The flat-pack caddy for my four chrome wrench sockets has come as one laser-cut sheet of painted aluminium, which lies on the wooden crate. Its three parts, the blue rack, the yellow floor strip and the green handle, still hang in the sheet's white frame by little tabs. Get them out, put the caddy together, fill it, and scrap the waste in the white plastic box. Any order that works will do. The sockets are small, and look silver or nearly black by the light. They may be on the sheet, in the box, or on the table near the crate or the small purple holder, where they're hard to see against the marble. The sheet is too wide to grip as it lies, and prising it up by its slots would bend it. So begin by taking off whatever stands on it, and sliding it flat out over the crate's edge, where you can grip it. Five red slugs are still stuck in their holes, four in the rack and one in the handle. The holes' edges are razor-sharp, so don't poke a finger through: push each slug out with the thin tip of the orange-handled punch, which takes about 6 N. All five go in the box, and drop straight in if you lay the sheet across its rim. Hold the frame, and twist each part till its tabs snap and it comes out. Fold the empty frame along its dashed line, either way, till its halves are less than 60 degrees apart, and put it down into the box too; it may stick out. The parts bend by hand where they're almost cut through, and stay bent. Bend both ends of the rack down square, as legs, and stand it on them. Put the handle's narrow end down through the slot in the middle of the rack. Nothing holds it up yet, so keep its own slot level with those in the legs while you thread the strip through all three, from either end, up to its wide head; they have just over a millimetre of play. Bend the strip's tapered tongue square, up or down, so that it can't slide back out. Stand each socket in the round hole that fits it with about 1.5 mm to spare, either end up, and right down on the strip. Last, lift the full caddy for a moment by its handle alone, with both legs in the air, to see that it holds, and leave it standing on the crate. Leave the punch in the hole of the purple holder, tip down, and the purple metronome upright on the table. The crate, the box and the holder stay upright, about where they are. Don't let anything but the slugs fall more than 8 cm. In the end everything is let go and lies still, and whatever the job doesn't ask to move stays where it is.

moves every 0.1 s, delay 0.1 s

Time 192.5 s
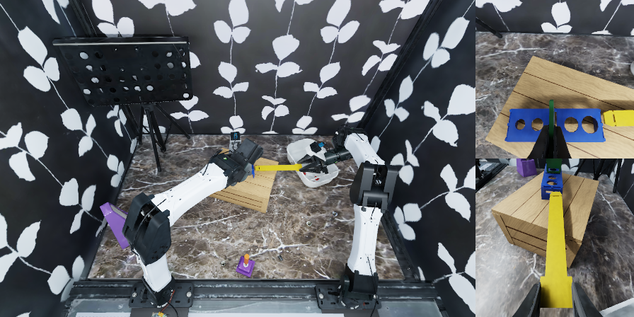C551 R564685386411546495492494600033 L500669378494568573600500508003

R500501491492500501490 L502507498
R500500491492500501490 L502507498
R500500491492501501490 L501507498
R500500492492501501490 L501507499
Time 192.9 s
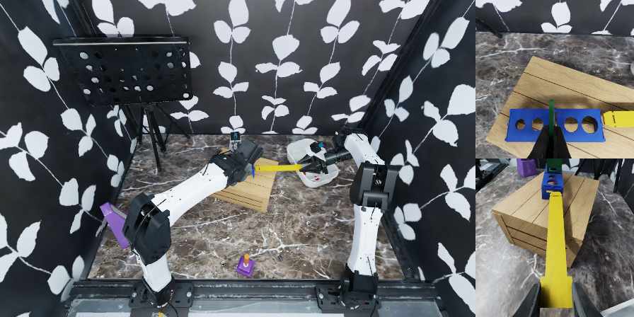C551 R564685385411546495492495600033 L500669378494568573600500508003

R500499492493500501490 L500507499
R499497493494500500490 L500507499
R499497493494500500490 L500506499
R499497493494500500490 L500506499
R499497493494500500490 L500506499
R499497493494500500490 L500506499
R499497493494500500490 L500506499
R499497493494500500490 L500506499
R499498493494500501490 L501506499
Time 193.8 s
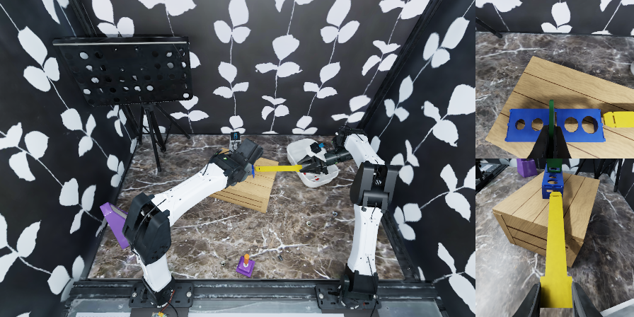C551 R564685385411545495492495600033 L500669378494568573600500508003

R499498492493500501490 L501506498
R499499492493500501490 L500506499
R499497492494500501490 L500506499
R499496492494500501490 L500506499
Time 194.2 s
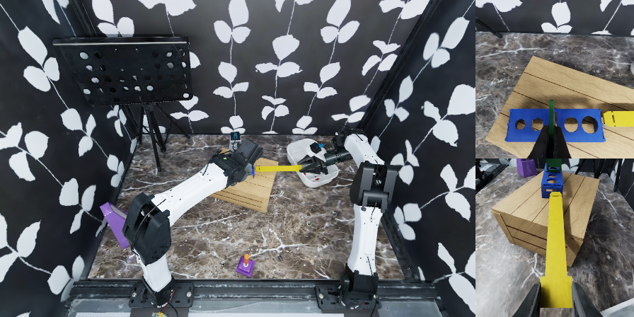C551 R564686385411545495492496600033 L500669378494568573600500508003

R499496492494500501490 L500506499
R499496491494500501490 L500506499
R499497491494500501490 L500506499
R499497491494500501490 L500506499
R499497491494500501490 L500503499
R499497491493500501490 L500500500
R499497491494500501490 L500497500
R499497491493500501490 L500495501
R499497491494500501490 L500495500
R499497491493500501490 L500495500
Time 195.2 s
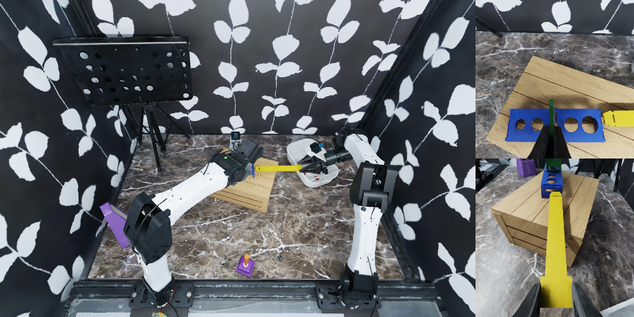C551 R564686386411545495492496600033 L500669378494569572600500508003

R499497491493500501490 L501495499
R499496492494500501490 L501495499
R499496491494500500490 L501495499
R499496492494500500490 L500495500
R499496492494500501490 L500495499
